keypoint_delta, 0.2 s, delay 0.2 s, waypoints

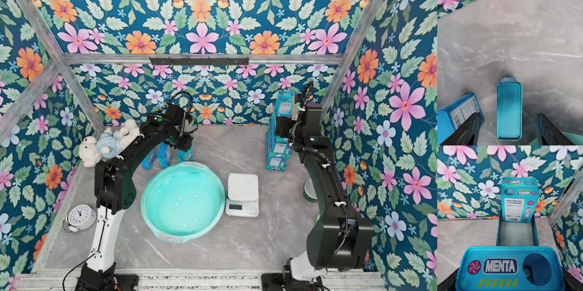R 262 592 588, 4 49 87, 100 -1 -4, 79. L -152 774 631, 19 90 40, 90 1 -44, 61. Camera 905, 0 78 63, 100 0 0

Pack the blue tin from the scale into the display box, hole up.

R508489507515489507501491500 L501506500495502500503502496
